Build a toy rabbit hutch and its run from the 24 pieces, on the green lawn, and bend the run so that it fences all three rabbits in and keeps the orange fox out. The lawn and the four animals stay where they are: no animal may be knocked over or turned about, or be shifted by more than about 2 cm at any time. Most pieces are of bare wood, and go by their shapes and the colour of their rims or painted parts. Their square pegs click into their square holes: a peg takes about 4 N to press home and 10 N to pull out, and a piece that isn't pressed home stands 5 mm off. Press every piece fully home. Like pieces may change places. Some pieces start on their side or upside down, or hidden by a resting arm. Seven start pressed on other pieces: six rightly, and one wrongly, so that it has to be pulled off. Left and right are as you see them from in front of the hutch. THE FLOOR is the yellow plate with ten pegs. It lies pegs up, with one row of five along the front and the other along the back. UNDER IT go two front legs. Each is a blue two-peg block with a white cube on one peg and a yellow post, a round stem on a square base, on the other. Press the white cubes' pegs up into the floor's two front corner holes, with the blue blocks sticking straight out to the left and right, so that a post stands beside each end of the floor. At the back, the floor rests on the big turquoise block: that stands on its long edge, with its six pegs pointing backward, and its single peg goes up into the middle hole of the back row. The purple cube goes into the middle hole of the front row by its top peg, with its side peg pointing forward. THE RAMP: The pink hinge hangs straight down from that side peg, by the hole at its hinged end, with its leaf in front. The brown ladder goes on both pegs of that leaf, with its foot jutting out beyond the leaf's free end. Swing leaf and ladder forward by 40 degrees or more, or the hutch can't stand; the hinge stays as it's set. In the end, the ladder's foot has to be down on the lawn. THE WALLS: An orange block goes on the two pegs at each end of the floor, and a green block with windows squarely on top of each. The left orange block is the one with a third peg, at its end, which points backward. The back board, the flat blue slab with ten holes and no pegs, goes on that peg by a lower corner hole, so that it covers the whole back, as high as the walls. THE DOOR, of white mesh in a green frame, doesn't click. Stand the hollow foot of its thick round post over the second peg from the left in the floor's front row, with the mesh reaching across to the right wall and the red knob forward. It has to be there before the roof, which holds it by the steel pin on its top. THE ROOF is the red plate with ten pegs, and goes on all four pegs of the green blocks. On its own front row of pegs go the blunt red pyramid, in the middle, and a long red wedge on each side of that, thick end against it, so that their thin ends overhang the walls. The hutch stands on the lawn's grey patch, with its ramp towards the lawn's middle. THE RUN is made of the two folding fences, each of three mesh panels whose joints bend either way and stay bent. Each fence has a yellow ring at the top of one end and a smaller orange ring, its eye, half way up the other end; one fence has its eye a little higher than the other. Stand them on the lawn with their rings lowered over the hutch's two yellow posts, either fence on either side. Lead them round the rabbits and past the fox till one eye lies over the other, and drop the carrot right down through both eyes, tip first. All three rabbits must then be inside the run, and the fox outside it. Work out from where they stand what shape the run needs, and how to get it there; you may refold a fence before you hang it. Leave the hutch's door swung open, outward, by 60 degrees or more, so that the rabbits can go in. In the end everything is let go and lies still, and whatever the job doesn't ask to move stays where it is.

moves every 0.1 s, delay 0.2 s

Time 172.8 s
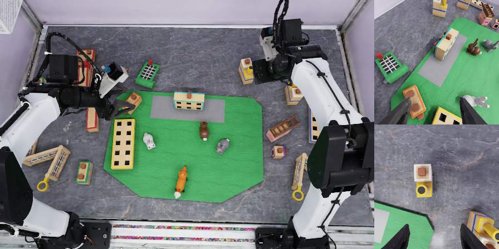C567 R554690374490589544598500522064 L451683342568566532553487416063

R486507528505500501495 L418494452478459518500
R493504517504500501500 L419492454480459517500
R495499512504501501500 L419489458482459516500
R496494511504501501500 L423483465486462515500
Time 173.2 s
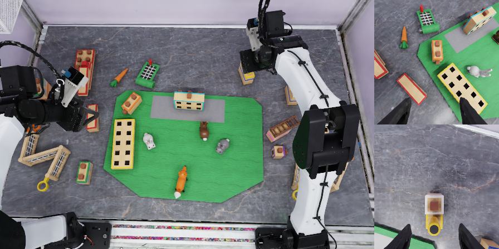C567 R549695382489589545597500523060 L425678331540581542584486448063

R496493510504500501500 L427479469490464514500
R496493509504500500500 L440481473492470512500
R496493509504500500500 L451483476493475510500
R496494508503500500500 L471489483495484507500
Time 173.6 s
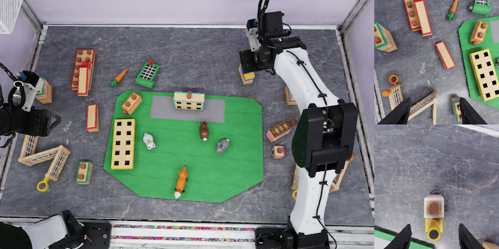C567 R549694383489588546597501523060 L401673324513589544598494483063

R497496506 L485493489496490505500
R499500503 L494497492497494503500
R501502500 L496497494498496503500
R501502499 L496496496499497503500
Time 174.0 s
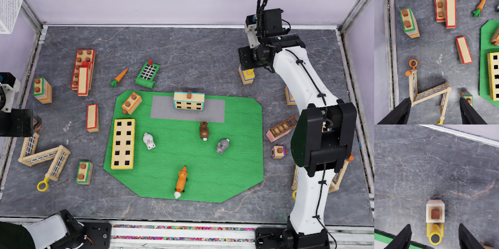C567 R548693385488587549597500523060 L395671321505591541600497495063

L496496497500497503500
L496496498500498503500
L498496498
L499496499
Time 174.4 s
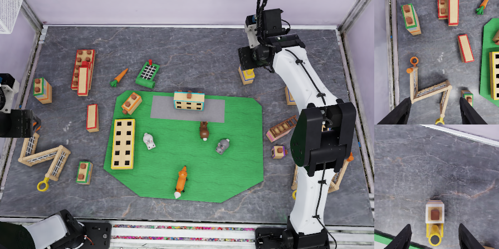C567 R548693385489587549597500523060 L394671321503592540600498497063

L500497500
hold
hold
hold
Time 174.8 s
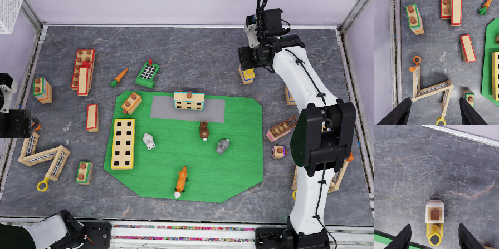C567 R548693385489587549597500523060 L393670320501591541600500498063

hold
R500507503501500501500
R499513507
R498525508
R498537507
R498538505
R498533504499500501500
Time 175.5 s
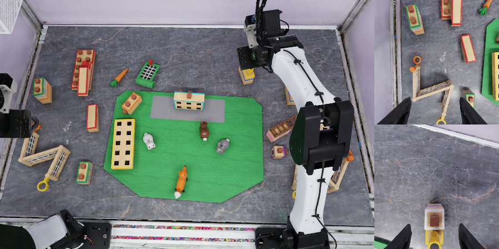C567 R548697387489586550597500523060 L393670320501591541600500498063

R498518504
R499508503
R499503501
R500503500
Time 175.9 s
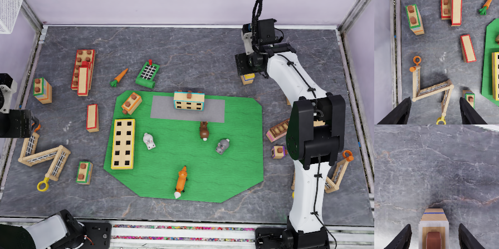C567 R548705388489587548597500523060 L393670320501591541600500498063

R500504499
R500504499
R500504498
R500504498
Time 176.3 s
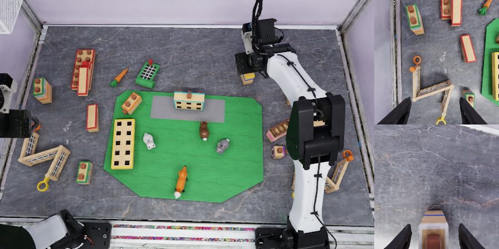C567 R548705389489586549597500523060 L393670320501591541600500498063

R500502499
hold
hold
hold
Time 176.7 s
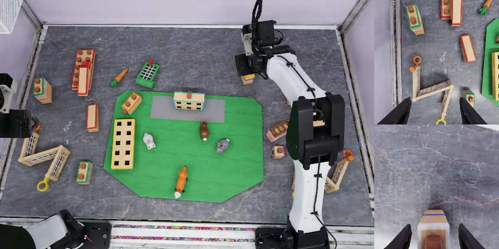C567 R548706388489587549597500523060 L393670320501591541600500498063

hold
hold
hold
R500499500500500500460
R500499500500500500460
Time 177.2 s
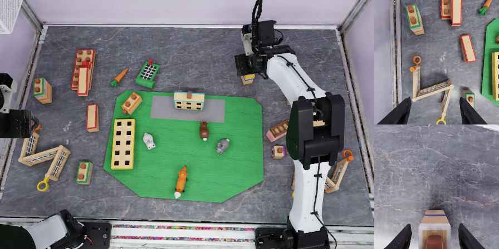C567 R548706388488587549597500523060 L393670320501591541600500498063

R500499500500500500460
R500499500500500500470
R500499500500500500470
R500499500500500500470
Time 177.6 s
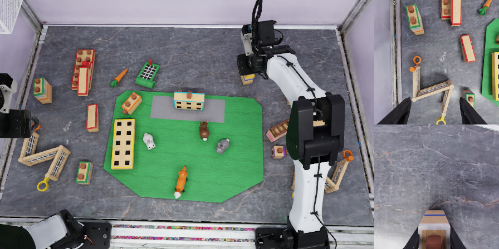C567 R548706388488587549597500523031 L393670320501591541600500498063

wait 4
R503490495497500499490
R506481491495500499490
R518469488493497498490
R530458487493494498490
R545448480493490498490
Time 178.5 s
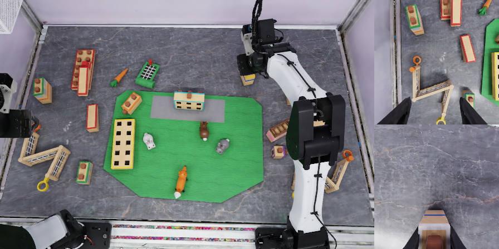C567 R548703386488589545597501523031 L393670320501591541600500498063

R553441472493486498490
R552436463495483498490
R547430458499480498490
R541430452502478499490
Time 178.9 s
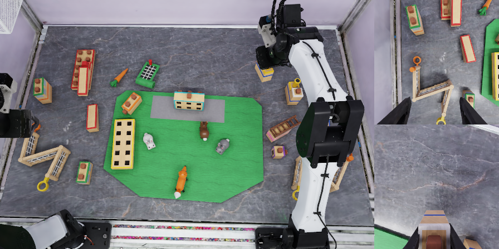C567 R565691382486592537596502529031 L393670320501591541600500498063

R538433448504477500490
R537442444505477500490
R535449441507476500490
R530465431506476500490
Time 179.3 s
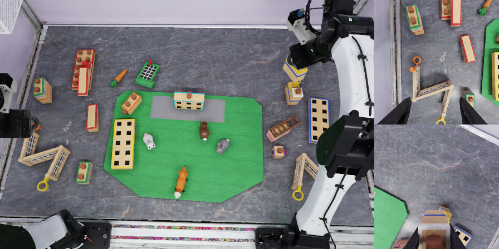C567 R580673370481591537590501544031 L393670320501591541600500498063

R524478423504476501490
R517498421503479502490
R512510424504482502490
R502529440508485501490
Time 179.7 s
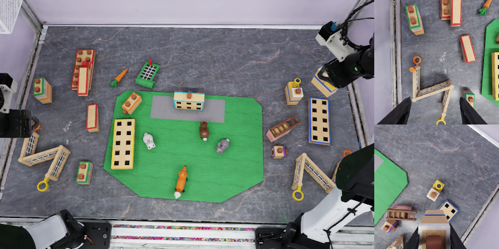C567 R591666351477590537583498556031 L393670320501591541600500498063

R497538460514488499490
R486547476514489499490
R480550486513490499490
R479543495510492500490
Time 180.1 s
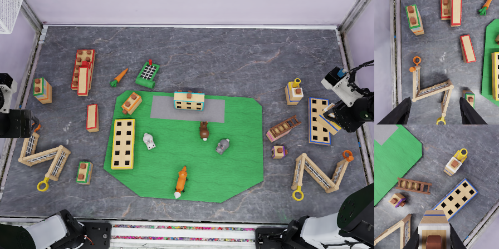C567 R593678328471589535578501563031 L393670320501591541600500498063

R479535500509494500490
R481525505508496500490
R482522503506497501490
R487519502504499502490
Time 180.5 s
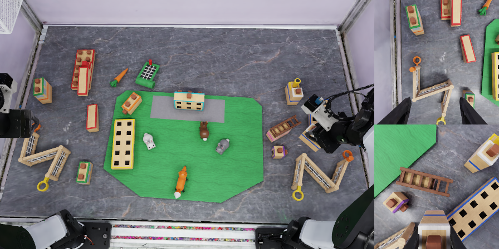C567 R586696323468588535574499568031 L393670320501591541600500498063

R490519499502499503490
R492516498501500503490
R492515497500499503490
R492510497500499503490
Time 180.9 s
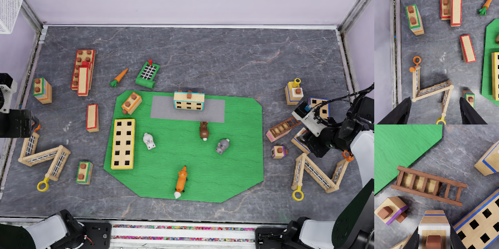C567 R584704323468587537573497568031 L393670320501591541600500498063

R493505498500499503490
R493502498500499503490
R493502497499499503490
R492502496499499504490
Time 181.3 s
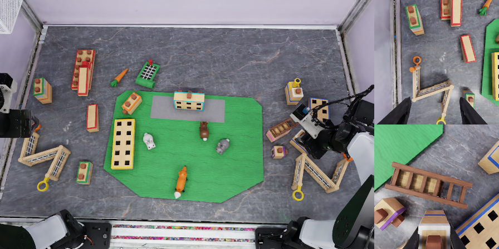C567 R584706323469587538573497568031 L393670320501591541600500498063

R492502496499499504490
R493502496499499503490
R495501497
R496501498
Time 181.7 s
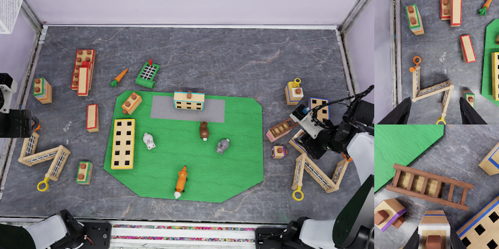C567 R583706323467587538573498568031 L393670320501591541600500498063

R497501498
R497501498
R498501498
R499501498
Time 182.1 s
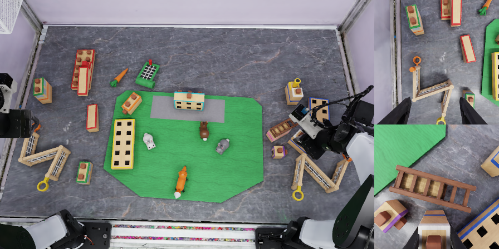C567 R582706323466586537573498569031 L393670320501591541600500498063

R499501498
R499501498
hold
R500501499499500500522
R500501499499500500522
R500501499499500500520
R502499500
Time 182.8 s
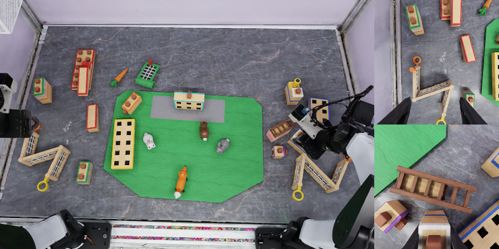C567 R582706322466586537572499569042 L393670320501591541600500498063

R503499501
R503499501
R503499502
R502489493497500500500
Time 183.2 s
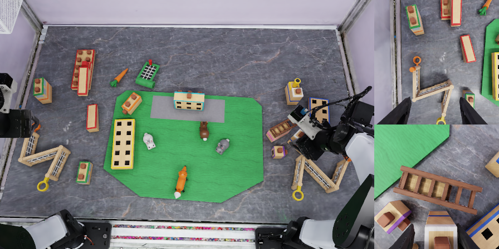C567 R581707322465586536572500569052 L393670320501591541600500498063

R501479484494500502500
R503468484495500502500
R506460488
R506457493499502500500
R504458495498504500500
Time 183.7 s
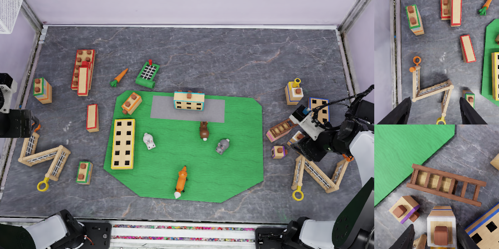C567 R581701318463587532573506568052 L393670320501591541600500498063

R499466498486524503500
R497473499474544506500
R494481502466561505500
R492487505462571503500
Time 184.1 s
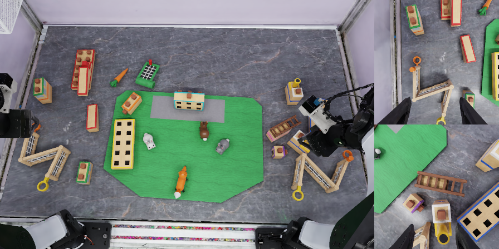C567 R581690319464588530582515555052 L393670320501591541600500498063

R492494507463575500500
R493497508466577496500
R493499509472576492505
R492500511477575489505
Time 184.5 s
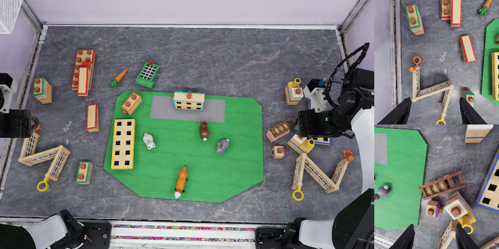C567 R574687323474595516595528489052 L393670320501591541600500498063

R490505510482567487500
R489509510486560486500
R492517512492546486500
R496522515498535487500
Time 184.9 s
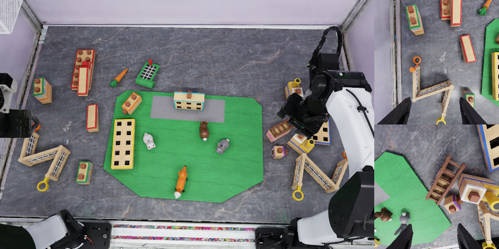C567 R566689326486599504571513431056 L393670320501591541600500498063

R503524511500523489500
R508525506501514491500
R511518503501508492500
R510510504502504493500
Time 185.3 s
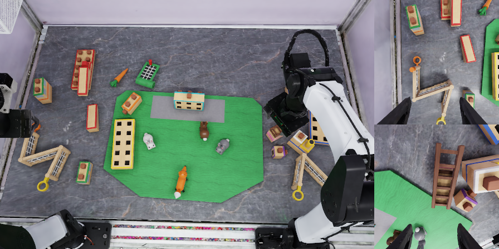C567 R563696327493600500551503414056 L393670320501591541600500498063

R509503507503502494500
R509502506503501494500
R509502504502501494500
R509502503502500494500
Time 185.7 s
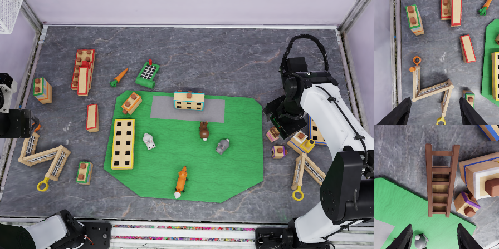C567 R563698327494600500548503412056 L393670320501591541600500498063

R507502502501500495500
R505501501501500496500
R503500501
hold
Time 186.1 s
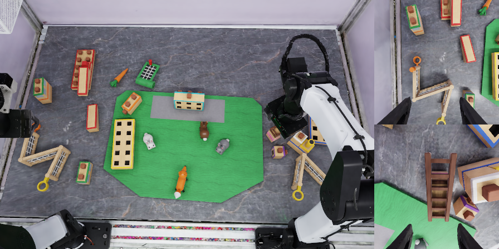C567 R565699328499600501548502412056 L393670320501591541600500498063

hold
hold
hold
hold
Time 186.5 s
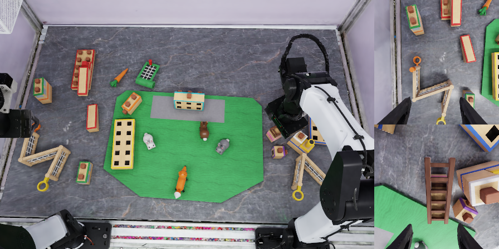C567 R566699328500600501548501412056 L393670320501591541600500498063

R502502499499500502500
R505505497498501503500
R504514499499500503500
R501523501
R499524502
R498521503500499503500
R498512504501499503500
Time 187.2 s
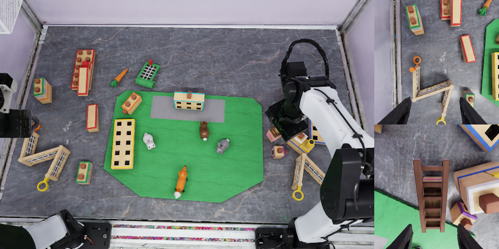C567 R567704327500600499547499412056 L393670320501591541600500498063

R498505504501499503500
R498502503501499503500
R498502502
R498502501
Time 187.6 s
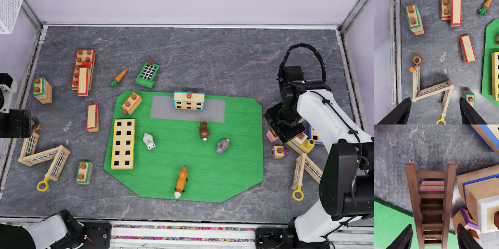C567 R567707327500600500547500412056 L393670320501591541600500498063

R498501501499499503500
hold
hold
hold
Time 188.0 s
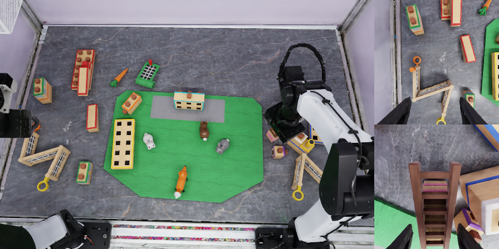C567 R566708327499600500548501412056 L393670320501591541600500498063

R499498501501500500460
R500498501501500500460
R500498501501500500461
R500498501501500500469
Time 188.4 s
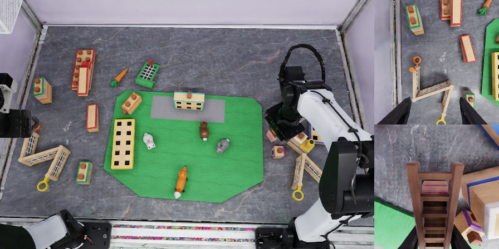C567 R566708327498600499548501412031 L393670320501591541600500498063

R500499501501500500469
R500498501501500500469
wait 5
R500486494498499500490 L513498494499500502500
R500474487495497499490 L526496489499501504500
R498459488496474500490 L543499481499501507500
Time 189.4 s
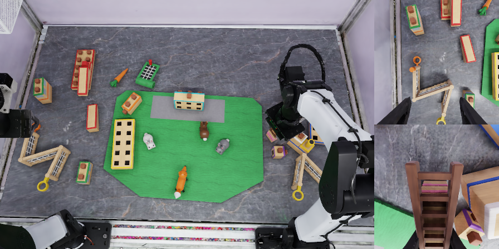C567 R566708327498600499548500412031 L393670321501591541600500497063

R495450491499452501490 L552501473499499509500
R493452493501435501490 L556505471501496510500
R491459491502427500490 L554508472502494511500
R489469487501422499490 L554510475506492509500
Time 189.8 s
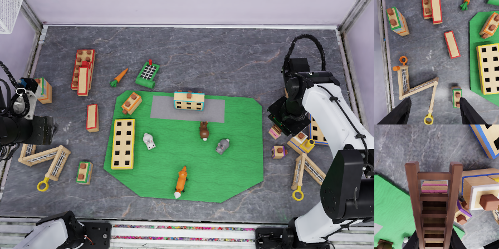C567 R566695327497600500573502432031 L413669315499591542599507487063

R489475485501420498490 L552509478509491508500
R490480484501419498490 L554510480511493506495
R492483484501419498490 L556509483513496504495
R494487484501419498490 L559510484514498502495
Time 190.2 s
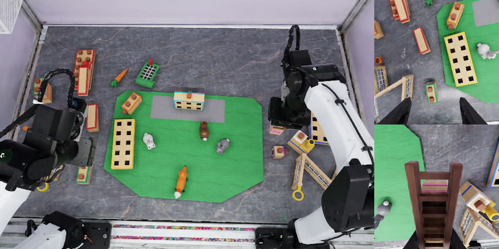C567 R562687324497600500600503500031 L438673305499588547596513476062

R495491483501419498490 L562510487515500501500
R498496481501419498490 L567509489517501498500
R501502478500419497490 L570508490519502495500
R510509476499426497490 L573506490520503491500
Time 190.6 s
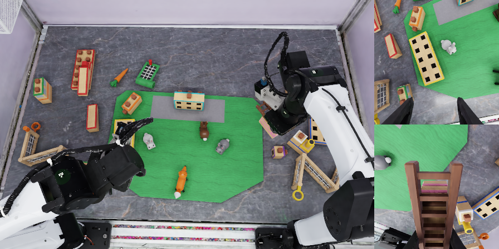C567 R560684321498600501572501570031 L462679295504585553591518464057

R516513479500433497490 L576504490520504488500
R524514484500453498490 L580501489519504484500
R530513490501471499490 L583499489518504481500
R521515495501484499490 L586496487516504477495
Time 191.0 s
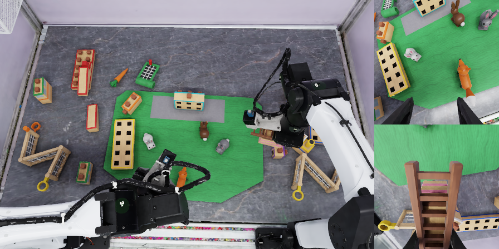C567 R564687313500600499515501599031 L485686286515577562587519455057

R510519497500490499490 L587496486515505475495
R501515498500493500490 L586496485514507474500
R499509499500496500490 L586495484514508475500
R499504500 L576498486513508479500
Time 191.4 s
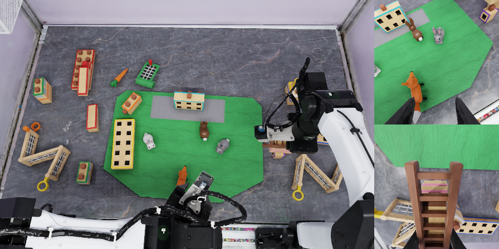C567 R570691312500600500505500600031 L508691279531569566585510449053

R499503498 L567501487512507482500
R499503497 L548507491510505489500
R499503496 L534513494509504494500
R499502496 L520505498507502497500
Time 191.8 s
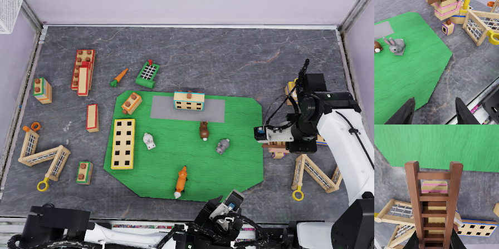C567 R570692312500600501503499600031 L529698271549558565580500440053

R499501497 L511497501506500497500
R499501498 L507489503505499496500
L505489503505498497500
L504490503505498498500
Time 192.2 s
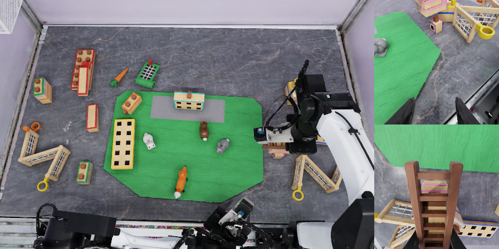C567 R570692312500600501502499600031 L535703269553555564577500436053

L502491503505498498500
L502493502504498499500
L500497502503498499500
L500499502
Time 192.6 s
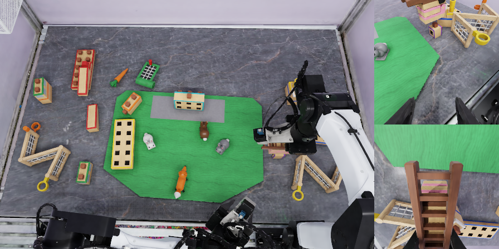C567 R570692312500600500502500600031 L536700270554552566578500437053

hold
L499502500
hold
hold
